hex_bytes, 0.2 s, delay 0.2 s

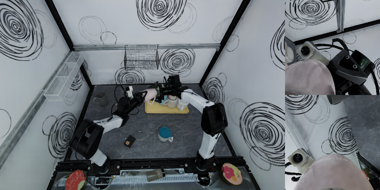R 59 619 539, -96 27 3, 24 90 -37, 94. L 22 590 518, 70 -11 70, 9 -97 -24, 10. Camera 875, 0 76 65, 100 0 0

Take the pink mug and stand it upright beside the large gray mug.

81F8406E378189577700080C7A8751862773849FFF
